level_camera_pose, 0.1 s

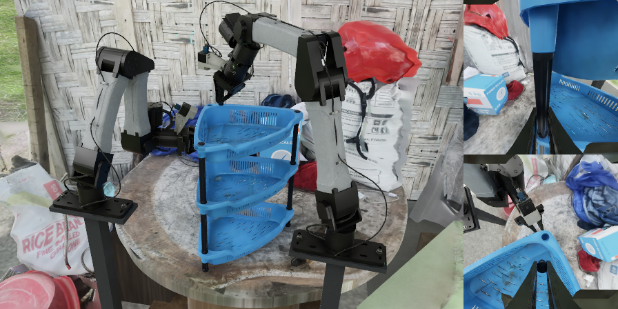R -27 457 1156, -39 88 28, 53 -3 85, 16. L -65 603 1185, 100 6 -3, -3 -1 -100, 17. Camera 879, 0 48 88, 100 0 0
R493614539461588528553497585016 L484651546600506497497499400017

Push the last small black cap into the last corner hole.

R488613544473589536580500560002 L483651546600507497497498400000
